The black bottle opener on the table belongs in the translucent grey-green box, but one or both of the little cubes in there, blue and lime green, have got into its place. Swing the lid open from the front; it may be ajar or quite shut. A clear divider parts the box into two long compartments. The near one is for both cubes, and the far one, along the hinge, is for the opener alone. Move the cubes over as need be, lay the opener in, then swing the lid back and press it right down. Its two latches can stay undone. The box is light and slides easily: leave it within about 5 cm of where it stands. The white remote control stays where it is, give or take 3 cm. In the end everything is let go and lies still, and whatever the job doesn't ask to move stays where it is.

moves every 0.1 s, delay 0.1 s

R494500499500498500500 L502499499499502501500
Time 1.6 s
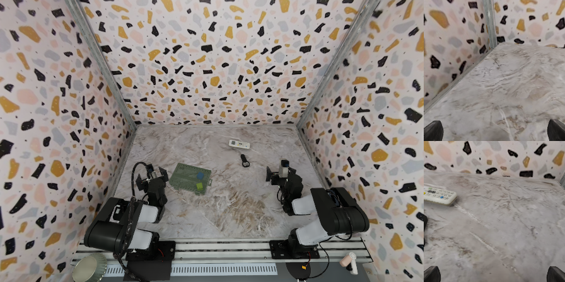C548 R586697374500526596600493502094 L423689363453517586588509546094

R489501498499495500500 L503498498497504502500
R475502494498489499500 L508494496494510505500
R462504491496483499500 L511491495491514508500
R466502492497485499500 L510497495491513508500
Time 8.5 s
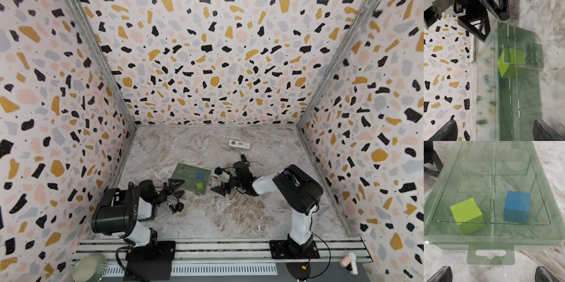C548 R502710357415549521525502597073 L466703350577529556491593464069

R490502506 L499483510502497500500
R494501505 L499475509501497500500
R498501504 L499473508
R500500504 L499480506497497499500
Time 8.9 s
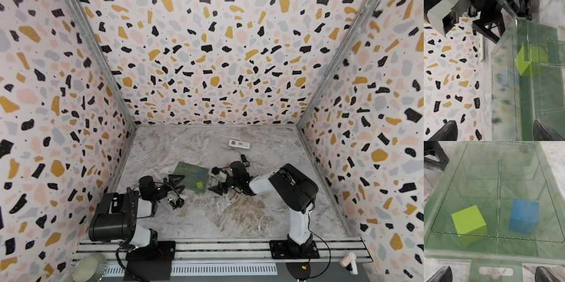C548 R498711358415548521525502597073 L466696354577526558491595470069

R501500504500502500477 L499489503494497499500
R501500503500502500477 L499494503493497499500
R501500503500502500488 L500493504495498499500
R501501502 L500492504496498499500
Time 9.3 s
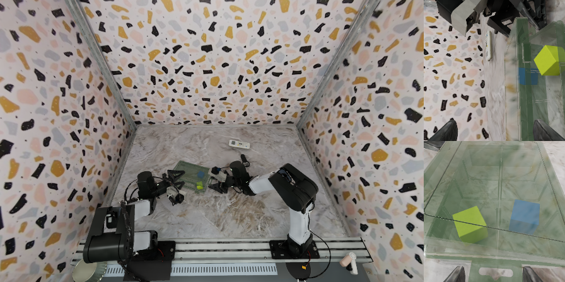C548 R498711358415548522525501597051 L467690355577526559491595469069

R501501502 L500493504497498500500
L499493504
L499492504
L499491505
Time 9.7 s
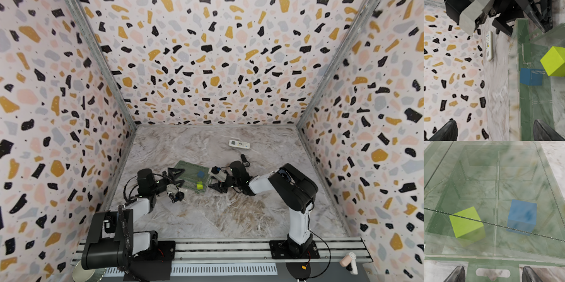C548 R498711359415548523527501596051 L467688356577528558491594467069

L499493504
L499495504
L499497503
L498498503
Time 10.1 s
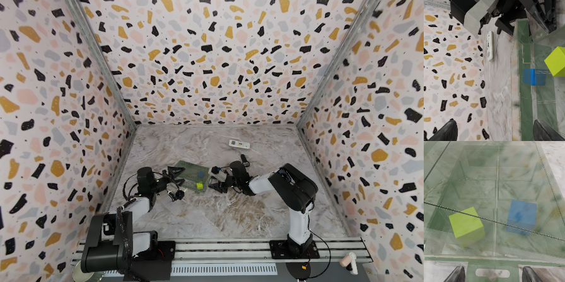C548 R498711359415548523527501596051 L467686357577528558491594466069

L498498503
L498498503
L498498502
L499498502
L499498501
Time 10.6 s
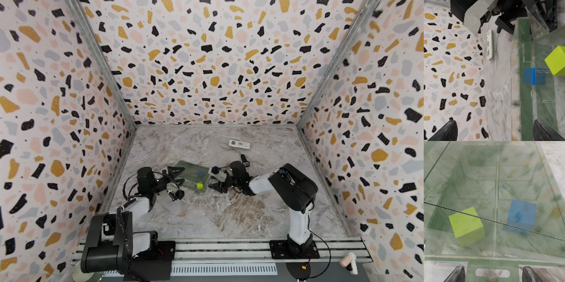C548 R498711359415548523527501596051 L467686357576528558491594466069

L499498501
hold
hold
hold
R501500499500502500473 L502502507
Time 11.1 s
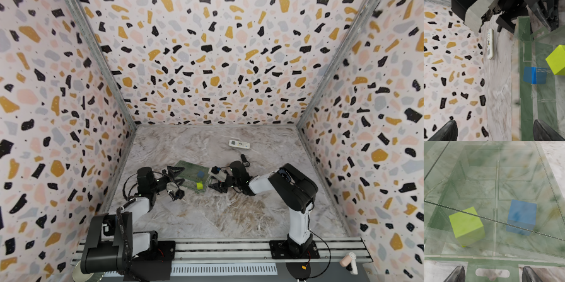C548 R498711359415548523527501596051 L467686357576528559492594466069

R501500500500505500473 L504505513
R502500500500505500482 L505507519501501500500
R502500500500504500482 L506509520
R502500500500503499482 L506492522
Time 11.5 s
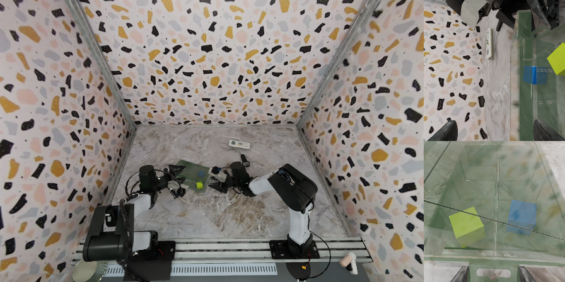C548 R498711359416547525529501596042 L468688361576529558491593465069

L507476523
L506467522
L507473525498500500500
R502500499 L509482527494500500500
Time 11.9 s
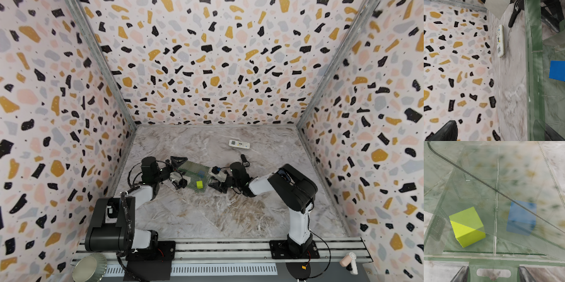C548 R498711360416547526530501595042 L470681368576526559491595470069

R502500499 L510489528492500500500
R501500498 L511497532489500501500
R501500497 L512499536487500503500
R500501497 L512503535485500504500
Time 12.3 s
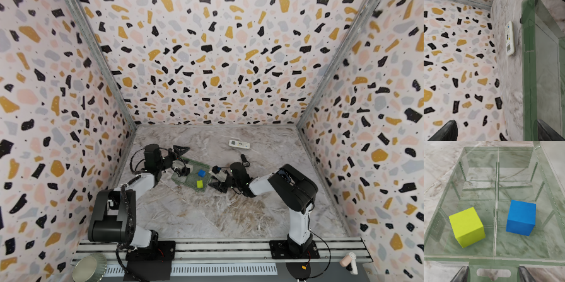C548 R498711360416547528532501595042 L473673378577528558491594467069

R500501497 L511512534481499505500
R500501497 L510522533478499506500
R500501497 L509528529477499506500
R500501497 L509534528476499507500
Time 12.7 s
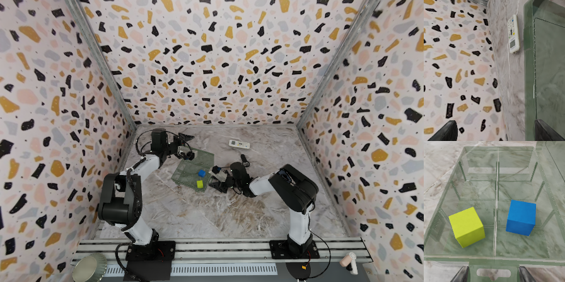C548 R498711360417548528533501595042 L477669392576536555488590458069

R499501498 L509539526475500507500
R499501498 L509539523477500507500
R499501498 L508544520476500507500
L507548517476501508500
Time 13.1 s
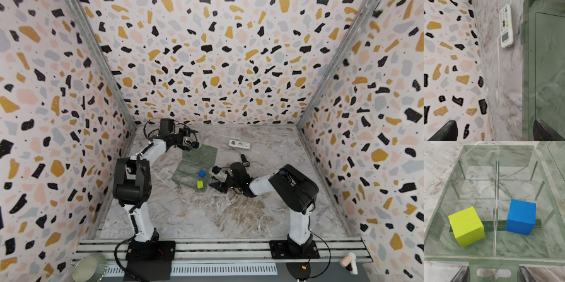C548 R499711360417548528532501595042 L481675406573550547484579441069

L507546516477501507500
L498527497479496505500
L489507478480490503500
L485493471483488501500
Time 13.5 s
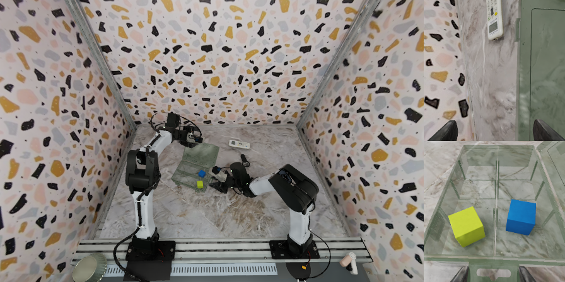C548 R499711360417548528532501595042 L483683413570560540481569430069

R500499499499499501520 L487486470485484500500
R502498499499500501520 L490488470485481499500
R507487499496506497517 L493501471483478499500
R510472503493514495500 L497511473482477499500
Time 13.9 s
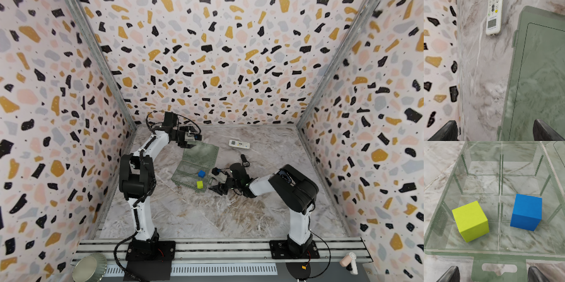C548 R499713357418551525531502595061 L479677406563566542493559419069

R516463512492520494500 L500516475482476499500
R523464522491525493500 L499515478483475499500
R531479534488527491500 L498512481485475499500
R536490541487528490500 L498510483487475499500
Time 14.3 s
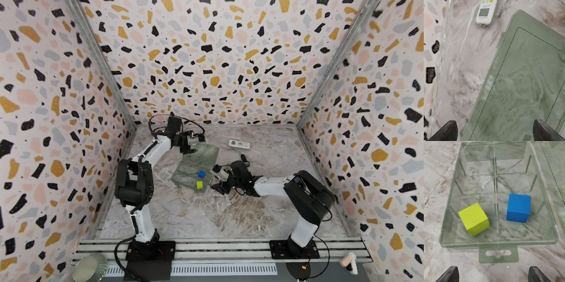C548 R503704356425559530541505591061 L480680398553573543512544411069

R531494537490524493500 L497509487490481499500
R533494538491524493500 L497511486490481499500
R533491539492524493500 L497513485490480500500
R526487537494520496500 L498512486491484500500
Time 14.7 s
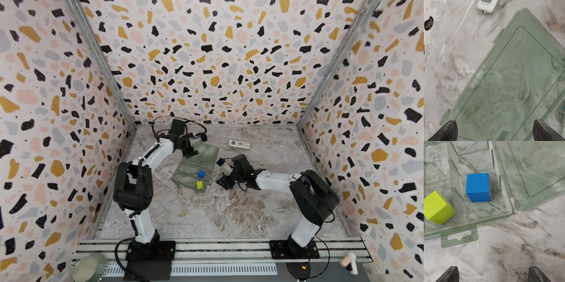C548 R511706362437570535556509582061 L480682395546577545528535411069

R530489540494522495500 L500512485491483500495
R534495539492523493500 L499515484490481500495
R529497535493520494500 L497515484491484500500
R532499537492521493495 L498517482490483500500
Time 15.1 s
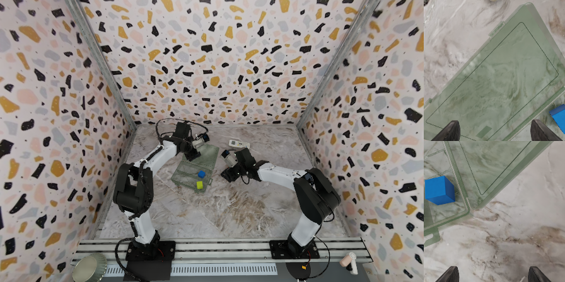C548 R520703371450577539570510571061 L482685391538581545545527415064

R535502537491523492495 L497517481489481500500
R530501534493520494500 L497515482490484501500
R533501535493522493500 L498516480489483501500
R537502535491523492500 L497518478488481501500
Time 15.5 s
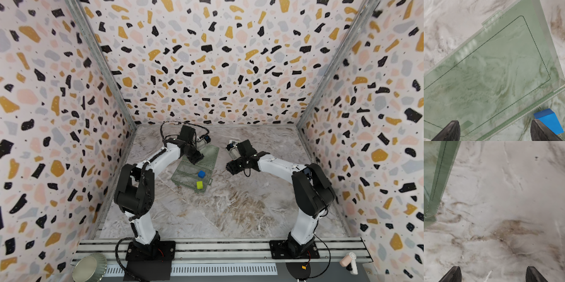C548 R527703379462584539580509559057 L483688388532584544558520421064

R531501533493521493500 L495517480489484501500
R535500535493522492500 L495519478488483501500
R539502533492523491500 L495519478487481502500
R533501530493520493500 L495518479488484502500
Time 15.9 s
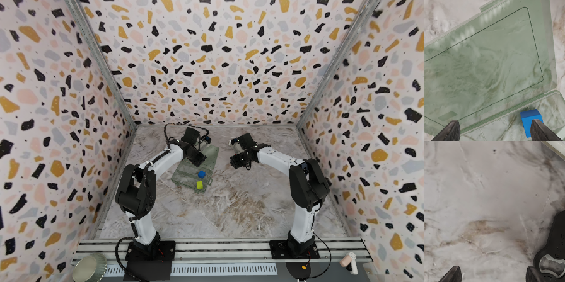C548 R535703386474589536588507546057 L484690384526587542570513430064

R536502530493521492495 L495519478488484502500
R534503526493520492495 L494518480488485502500
R532502527494520493500 L493519481488485503500
R529502521495517494500 L494518483490488503500
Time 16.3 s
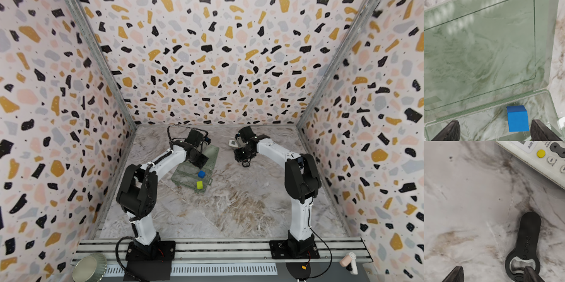C548 R542703394485593532594504533053 L485692380521590538580507440064

R523502514497514495500 L495518482489487503500
R517501510499511497500 L496519482488486503500
R513501510500509498500 L496520482487486503500
R511500512501508499500 L495518486490489503500
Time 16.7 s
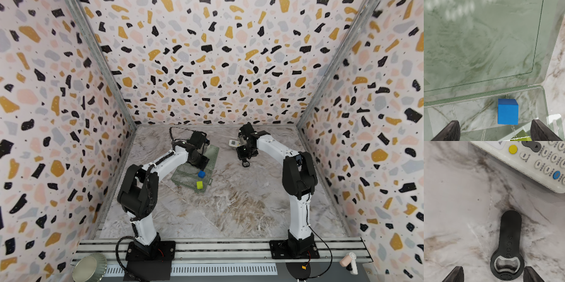C548 R546704395491595529596501527053 L486694376517592534587502451064

R510500513502508499500 L495516487491490503500
R509500514502508499500 L495515487491490504500
R509500512502506499500 L496516486490490504500
R506500508502504500500 L496517485490490504500
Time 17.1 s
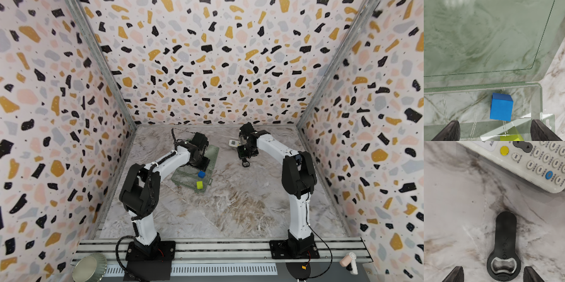C548 R547704397493595529597501523053 L486696374515594531592499460064

R503499504 L495516486490491504500
R500499502 L494514488492494504500
R498499502 L494512491494497504500
R498499501 L494511492495499504500
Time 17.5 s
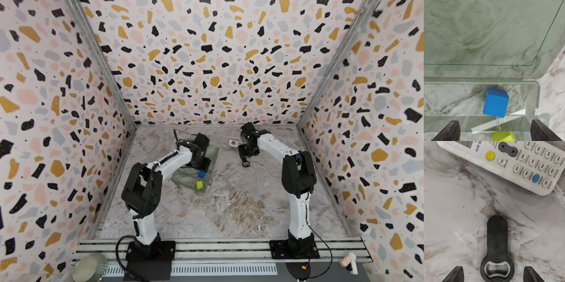C548 R549704398494595530598500520053 L486697372513595527594497467064

L494511492495500505500
L494511492495500505500
L494510493496500504500
L496507496497500503500
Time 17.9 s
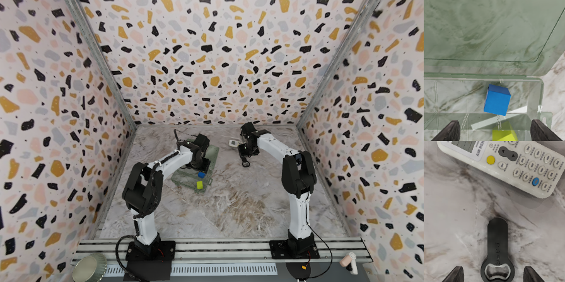C548 R548704399494595531598500520053 L486699371511596525595497469064

L497503498
L498502499
hold
hold
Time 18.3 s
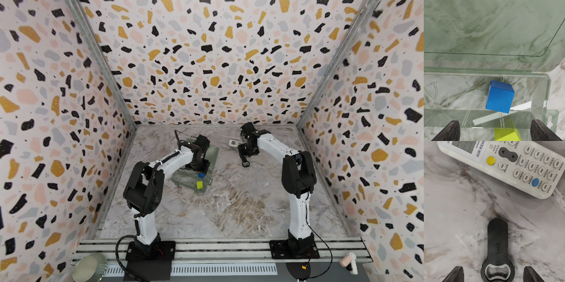C548 R548704399494595531598500520053 L485700370509597523595499469064

hold
hold
hold
hold
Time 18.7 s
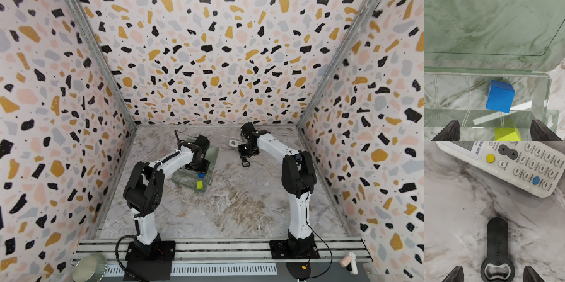C548 R548704398494595531598500520053 L485700370509597523595499469064

hold
R501504501 L502506501504503498500
R501509502 L504512500507506497500
R501517504 L505520501508507497500
R501521506 L506519502509506496500
R502524507 L510510508511506495500
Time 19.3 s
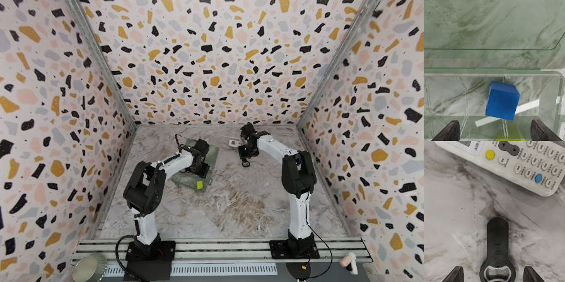C548 R549706398494595531598500520053 L484705369509597523594500466064

R502521506 L509503509510504495500
R502521505 L508501509508503496500
R501518504 L507502507506502496500
R500518504 L505505505504502497500
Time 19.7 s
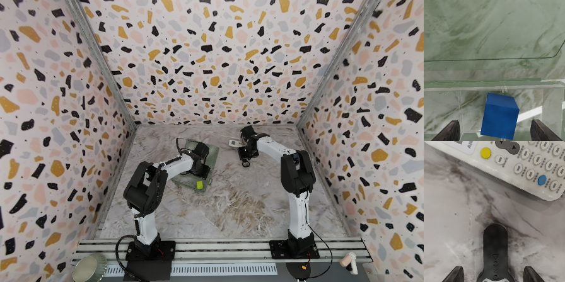C548 R549710399493595532598500520053 L486709371512595529593499463064

R500519503 L504509503503502498500
R501519503 L503511502
R501519503 L503514501
R501518502 L502514500
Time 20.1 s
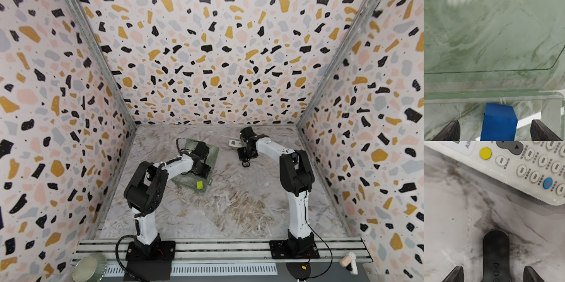C548 R549713400493594532598500520053 L487710372514594532593499462064

R501515502 L502511499
R502513501 L502508499
R502511501 L501506498
R502511501 L501506498
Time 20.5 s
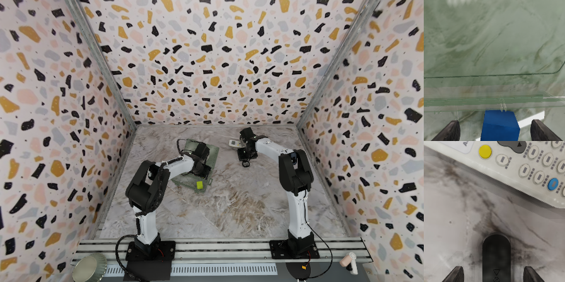C548 R548714401493594532598500520053 L487712373514594532593499462064

R502511500 L501506497
R502510500 L501506497
R501506500 L501505497
L502502499
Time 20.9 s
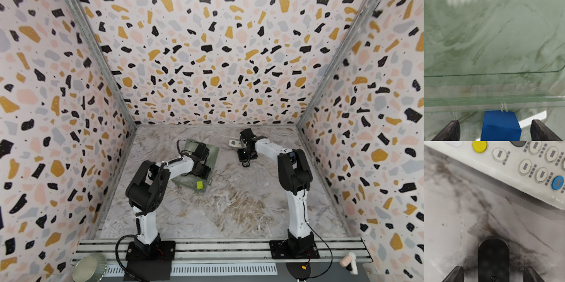C548 R549716401494595531598500520053 L487713373514594532593499462064

L502500500
hold
hold
hold
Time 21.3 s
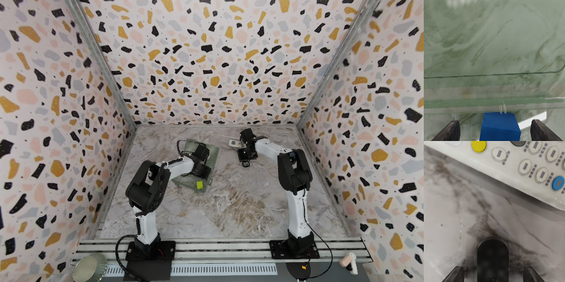C548 R549717401494595531598500520053 L487713373514594532592499461064

hold
R500500500499500499460 L500500499499500500460
R500500500499500499460 L500500499499500500460
R500500499499500499466 L500500499499500500460
